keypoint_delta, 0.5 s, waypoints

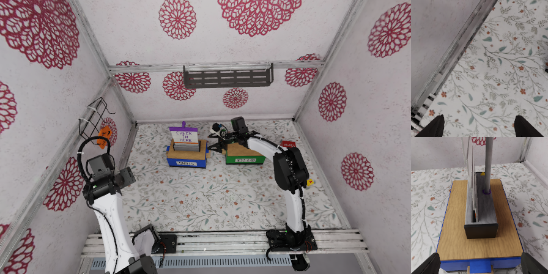R 4 727 561, -92 39 9, 11 3 99, 80. L -377 658 317, -30 82 49, 86 0 52, 72. Camera 888, -2 77 64, 100 3 0

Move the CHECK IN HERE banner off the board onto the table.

R488527506495485494492480504 L500500500497501498504501502
